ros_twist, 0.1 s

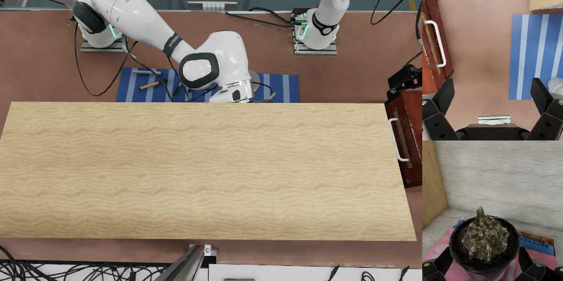R 718 134 357, 86 23 -45, 27 -96 3, 88. L 574 501 480, 4 -1 -100, -6 -100 0, 88. Camera 880 27 1034, -32 -1 -95, -1 100 -1

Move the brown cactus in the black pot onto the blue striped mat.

right_twist: {linear: {x: -0.001, y: -0.001, z: 0.004}, angular: {x: 0.04, y: 0.01, z: 0.01}}
right_gripper: {position: 0.088}
left_twist: {linear: {x: 0.000, y: 0.000, z: 0.000}, angular: {x: 0.00, y: 0.00, z: 0.00}}
left_gripper: {position: 0.088}
